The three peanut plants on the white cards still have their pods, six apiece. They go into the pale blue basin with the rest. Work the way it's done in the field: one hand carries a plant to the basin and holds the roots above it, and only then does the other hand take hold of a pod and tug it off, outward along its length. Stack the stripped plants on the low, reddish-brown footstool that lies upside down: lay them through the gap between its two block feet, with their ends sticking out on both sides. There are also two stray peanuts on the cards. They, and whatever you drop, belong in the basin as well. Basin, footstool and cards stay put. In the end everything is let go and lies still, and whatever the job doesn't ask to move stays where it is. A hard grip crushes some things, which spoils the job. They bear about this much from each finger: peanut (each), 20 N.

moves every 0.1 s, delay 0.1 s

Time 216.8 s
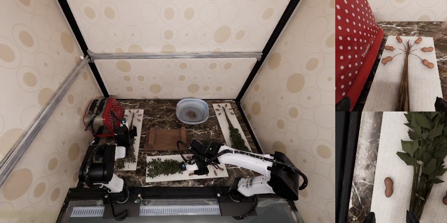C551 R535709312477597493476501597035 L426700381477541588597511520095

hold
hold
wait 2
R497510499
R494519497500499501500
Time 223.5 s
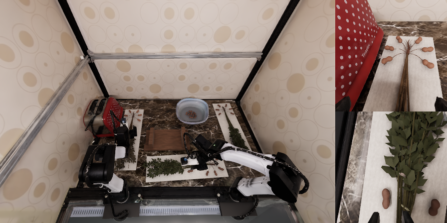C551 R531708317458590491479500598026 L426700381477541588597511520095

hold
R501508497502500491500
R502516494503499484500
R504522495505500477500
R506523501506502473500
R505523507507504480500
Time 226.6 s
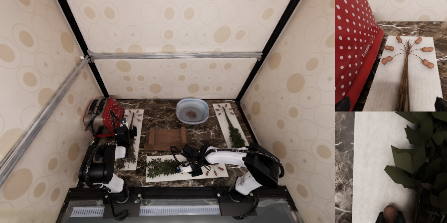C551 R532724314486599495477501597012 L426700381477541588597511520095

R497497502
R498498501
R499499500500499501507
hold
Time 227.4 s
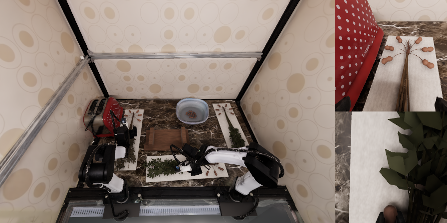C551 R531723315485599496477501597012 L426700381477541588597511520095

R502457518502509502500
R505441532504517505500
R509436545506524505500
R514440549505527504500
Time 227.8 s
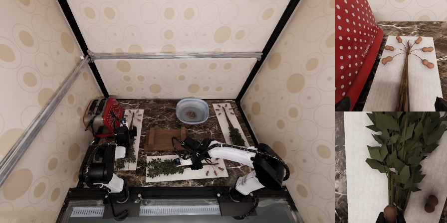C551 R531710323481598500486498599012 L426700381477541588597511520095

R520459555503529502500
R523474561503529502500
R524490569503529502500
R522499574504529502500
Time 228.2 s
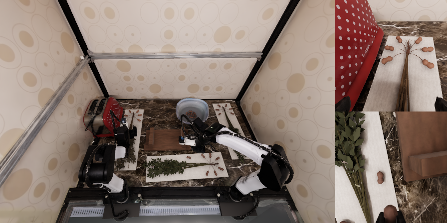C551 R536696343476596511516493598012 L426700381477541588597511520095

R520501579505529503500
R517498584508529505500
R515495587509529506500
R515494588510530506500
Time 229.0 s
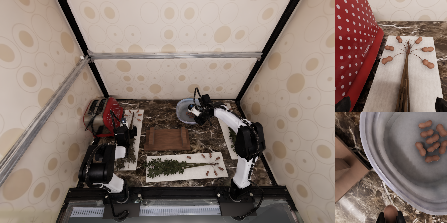C551 R548697394481593532568490573012 L426700381477541588597511520095

R512513572507525504500
R507526560505519503500
R501542544503512501500
R496550538502508501500
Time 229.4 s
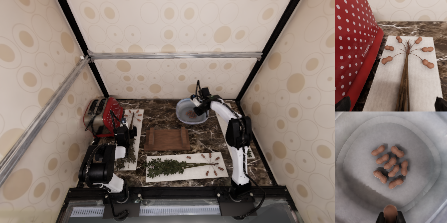C551 R552702416485591540582489556012 L426700381477541588597511520095

R495540531503506500500
R495527528505505500500
R497508522507504501500
R498497518507503501500
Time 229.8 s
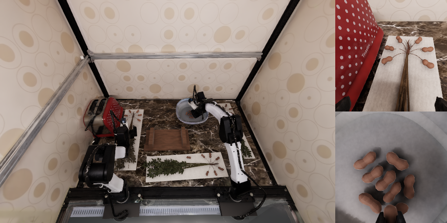C551 R551717421486592537584491554012 L426700381477541588597511520095

R499494514507503501500
R499495512505503500500
R500496510505503500500
R500496510504503500500
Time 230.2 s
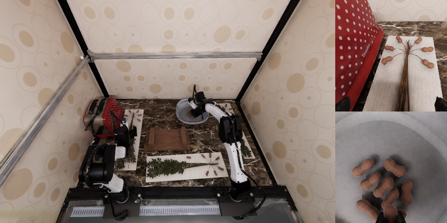C551 R550717423486591539584490553012 L426700381477541588597511520095

R500498508504503500500
R500499506503502500500
R500500503
R500502500
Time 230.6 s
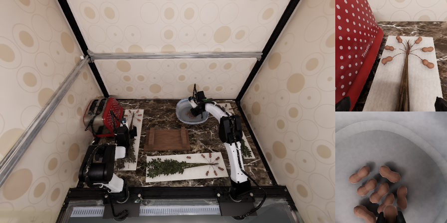C551 R550715426486589543585489551012 L426700381477541588597511520095

R500503499
R501503498
R501503497
R500503497
R500503497
R500503498
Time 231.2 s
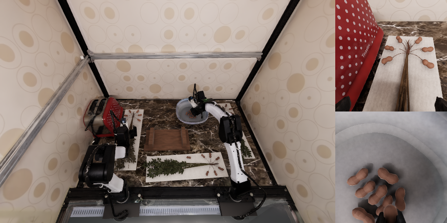C551 R550715426486589544586488550012 L426700381477541588597511520095

R500502498
R500502498
R500502498
hold
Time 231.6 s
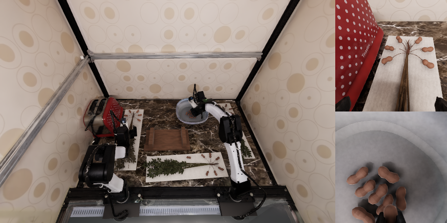C551 R550716426487589543586489550012 L426700381477541588597511520095

hold
hold
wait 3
R502488496500500500522
R503478492500500500522
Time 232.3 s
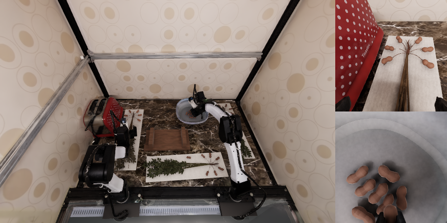C551 R550716425487589543586489550016 L426700381477541588597511520095

R505458483500500500513
R507436476
R506424465502497500500
R504423458503494500500
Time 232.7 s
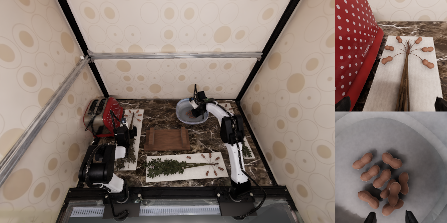C551 R552711420487591540586490551033 L426700381477541588597511520095

R501448438499486499500
R497472424496480497500
R491488413493474497500
R485490413494471498500
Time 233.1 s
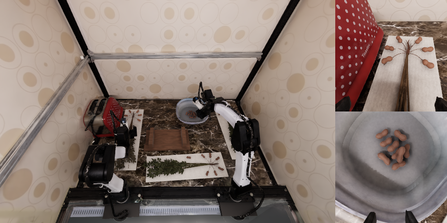C551 R555697402486592537580489559033 L426700381477541588597511520095

R484486416496470499500
R484485417497470500500
R480492419496470500500
R476501421495469500500
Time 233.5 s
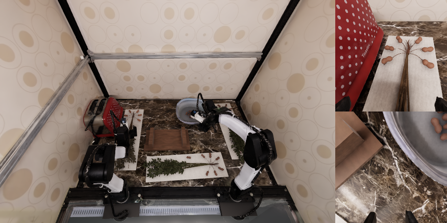C551 R552697375480595525561491579033 L426700381477541588597511520095

R468514425494470499500
R463523429493470499500
R460525437494473500500
R460525446495475501500
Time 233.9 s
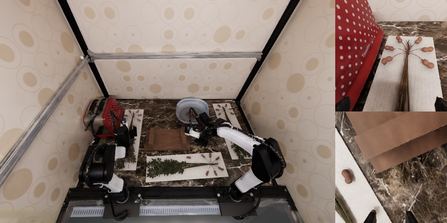C551 R543704350479597511534497594033 L426700381477541588597511520095

R468516462498482502500
R475510474499487503500
R486504487499493503500
R492502493499496502500
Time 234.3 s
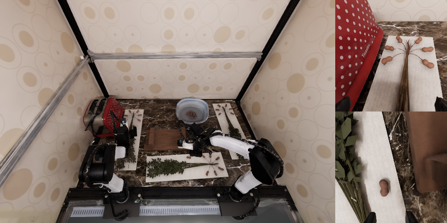C551 R534710339478597504516499599033 L426700381477541588597511520095

R496500495498497502500
R497500494498497501500
R497500493498497501500
R497500493498497501500
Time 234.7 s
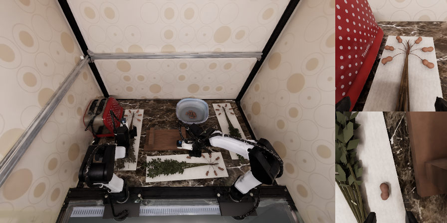C551 R533710339477597505515499599033 L426700381477541588597511520095

R498500494498498501500
R499500495
R500501496
R501500497
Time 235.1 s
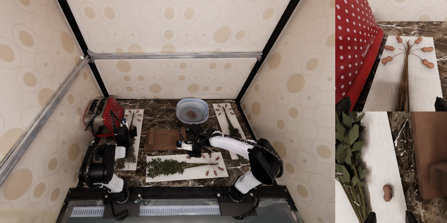C551 R532710338476597503514500599033 L426700381477541588597511520095

R501500498
hold
hold
hold
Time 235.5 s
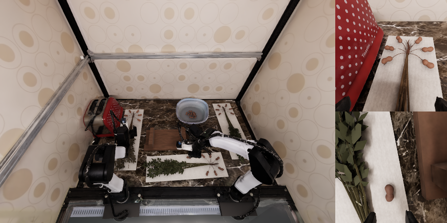C551 R532710337476597503513501599033 L426700381477541588597511520095

hold
R499510500499499495500
R498520499499497491500
R498528500499498491500
R498529505502499494500
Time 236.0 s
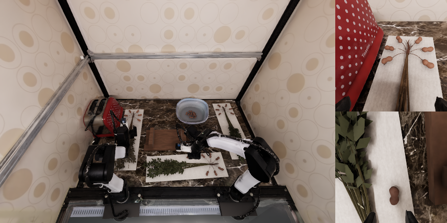C551 R532714335481598498511504599033 L426700381477541588597511520095

R498523510504501498500
R498522509504501499500
R499515508504501499500
R498508508504501500500
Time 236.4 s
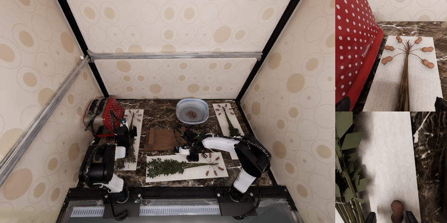C551 R532722335484599497510504599033 L426700381477541588597511520095

R499503507504501500500
R499501506503501500500
R500502505
R501502504
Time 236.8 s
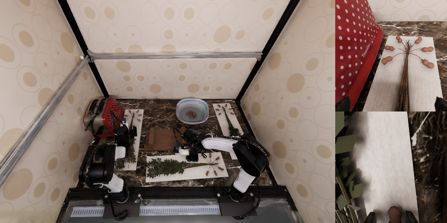C551 R531723335484599499510503599033 L426700381477541588597511520095

R501501504
R501501502
hold
hold
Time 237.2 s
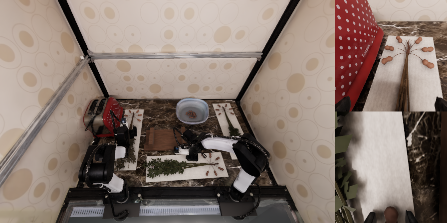C551 R532723336484599501510501599033 L426700381477541588597511520095

hold
hold
R500501500500501500495
R500501500500501500495
R501500499500500500494
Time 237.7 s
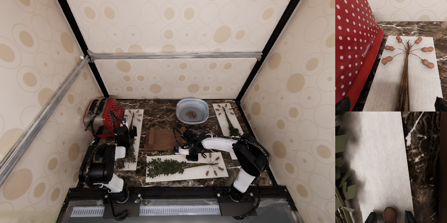C551 R532723337484599501510501599030 L426700381477541588597511520095

R501500499500500500494
R500500500500500500494 L509498492499505501500
R500499500500500500494 L517495485497511501500
R499499500500500500494 L536490468494523503500
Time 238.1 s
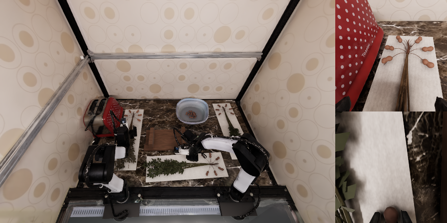C551 R532724336485599501511501599022 L426700380478541588597511519095

R499499500500500500494 L554486456491533504500
R500499500500500500494 L566489445488541505500
R500499501500500500494 L571497440484544506500
R500499501500500500495 L571508435480546508500
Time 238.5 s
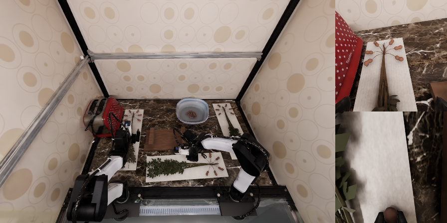C551 R532724336485599501511501599014 L440689369502540592598516491095

L571513431477546509500
R500487501 L570513433477546509500
R500476501 L569509435480545508500
R499450502501511503500 L568518439481545508500
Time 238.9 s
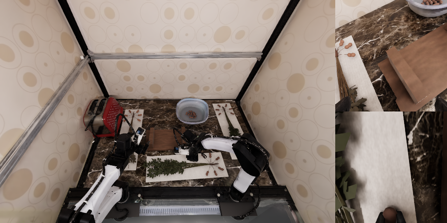C551 R532723336485599500511501599012 L462688351537554575583518447095

R498427503503523506500 L566526442483544507500
R501422515505532508500 L566532449485543507500
R505431525504536507500 L567534455486542506500
R513460545501538506500 L565529462489540504500
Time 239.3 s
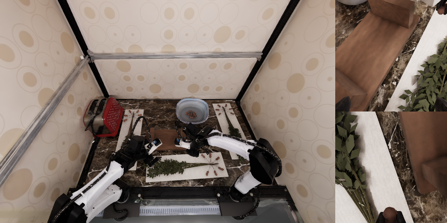C551 R530704339479597508529498596012 L483698334558570541548510413095

R520482562499540505500 L563520470493538500500
R521495575500540505500 L551506480497529496500
R518499581501539506500 L541499487500522494500
R514497584503538508500 L525493493501513494500
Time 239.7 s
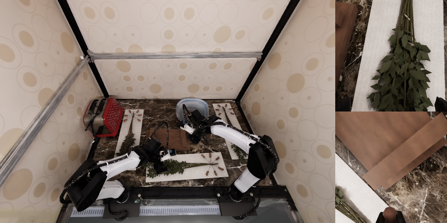C551 R535697358480597516565501576012 L499709324562578509515500401095

R512493588506538509500 L516492496501508495500
R512491590507538509500 L510492498500505496500
R513492590507539509500 L508492498500505496500
R514495588506539508500 L508493498500504497500
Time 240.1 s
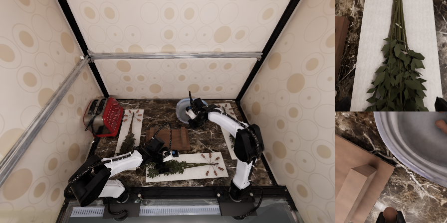C551 R539698384481595526588505547012 L503709324564577506509501400095

R516498585505539508500 L507494498499504497500
R512513569504530506500 L506495498499503498500
R509528554502522504500 L503498497
R504544538500513501500 L501499497
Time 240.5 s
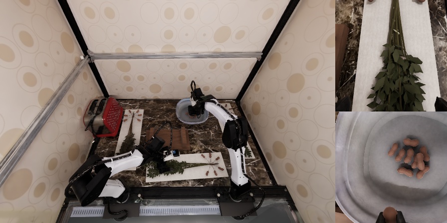C551 R542700410485592536598510515012 L504707324566575504506501400095

R500550536501508501500 L500501498
R499540530503504501500
R499526526505503501500
R499506522507502501500
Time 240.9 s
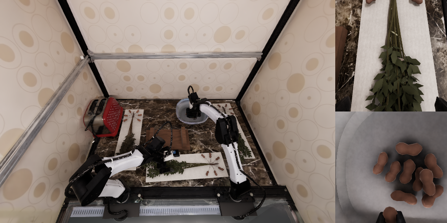C551 R541718416489594532599510507012 L505707323566575503505500400095

R499493521508502502500
R501490518507502502500
R502492515506502501500
R502494512505501501500
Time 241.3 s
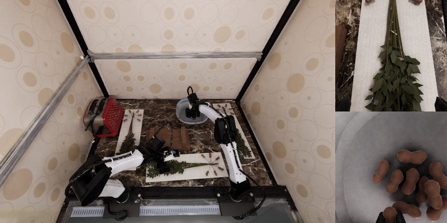C551 R540719419488593534599510507012 L505707323566575503505500400095

R502495512505501500500
R503495511504501500500
R503497508503501500500
R503500505
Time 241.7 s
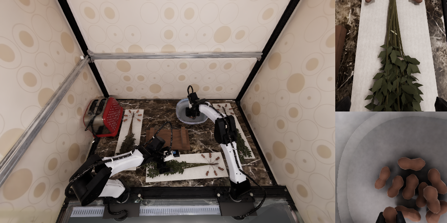C551 R540717421487592538599511507012 L505707323566575503505500400095

R502503501
R501504498
R500503498
R499502498
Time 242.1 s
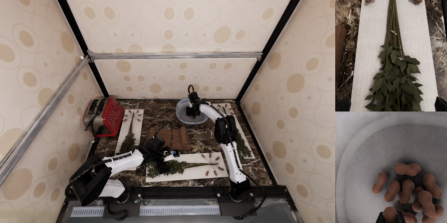C551 R541717422488591539599511506012 L505707323566575503505500400095

R499502498
R499502498
R500502498
R500502498
R500501498
R500501498
R500502498
R500502499
R500502499
R501501499
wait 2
R501490494499500500522 L501508500500500505500
R503479490499500500522 L503516500500500511500
R505458482499500500513 L504522499500500515500
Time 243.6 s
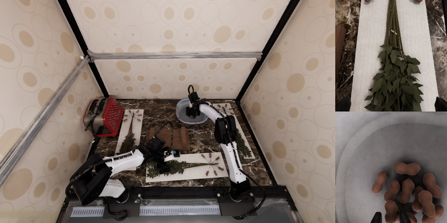C551 R541718422488592538599511506027 L505708323564577503504500400095

R507434478 L501524500500498516500
R517417477504500501500 L497525502500497511500
R527411477507501501500 L495527503500496507500
R548429475507501499500 L495524503500497503500
